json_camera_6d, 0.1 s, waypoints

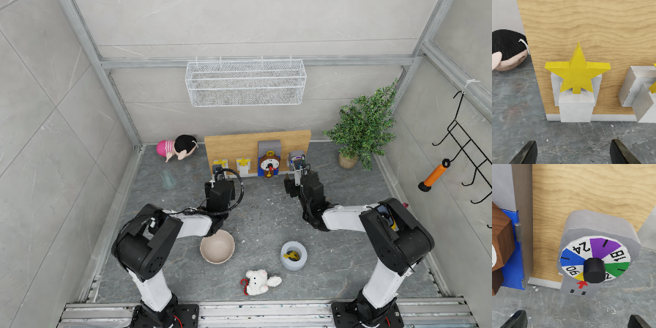R 197 37 946, -6 -55 84, 97 -24 -8, 73. L -97 60 943, -7 -52 85, 100 -7 4, 59. Camera 879, -1 -65 -76
{"right": {"position": [0.197, 0.037, 0.946], "rotation": [-0.241, -0.804, -0.543, 0.968, -0.237, -0.080], "gripper": 0.073}, "left": {"position": [-0.097, 0.060, 0.943], "rotation": [-0.044, -0.851, -0.523, 0.997, -0.074, 0.038], "gripper": 0.059}}

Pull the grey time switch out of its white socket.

{"right": {"position": [0.201, 0.045, 0.961], "rotation": [-0.054, -0.864, -0.501, 0.995, -0.088, 0.045], "gripper": 0.075}, "left": {"position": [-0.098, 0.061, 0.943], "rotation": [-0.045, -0.850, -0.525, 0.997, -0.071, 0.029], "gripper": 0.059}}
